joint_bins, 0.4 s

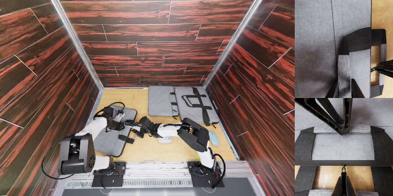R joints 59 122 67 14 -16 -10, 237 165 28, 15 76 -63, 97 -24 -6, 8. L joints 4 84 44 -40 22 19, 260 262 52, 18 -36 -92, -32 -90 29, 19. Camera -46 59 801, 63 0 -78, -1 -100 -1

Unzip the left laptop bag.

110 140 164 81 120 110 0 122 131 118 145 126 117 0
